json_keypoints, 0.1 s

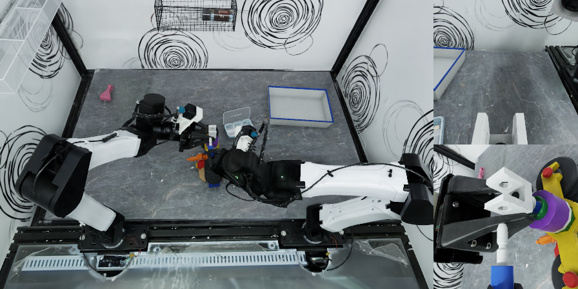R 172 6 228, 71 55 -44, 2 -65 -76, 15. L 249 12 208, 0 -98 -19, -100 0 1, 26. Camera -196 20 860, 53 -4 -85, -3 -100 3
{"right": {"points": [86.2, -59.7, 280.8, 171.2, 17.1, 241.0, 172.0, -5.4, 214.5]}, "left": {"points": [248.9, 129.7, 230.7, 226.4, 11.7, 208.6, 272.0, 11.8, 208.3]}}

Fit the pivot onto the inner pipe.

{"right": {"points": [84.1, -64.6, 283.7, 170.3, 7.4, 239.8, 170.6, -7.7, 222.0]}, "left": {"points": [248.9, 129.7, 230.7, 232.2, 11.7, 208.5, 266.2, 11.8, 208.4]}}
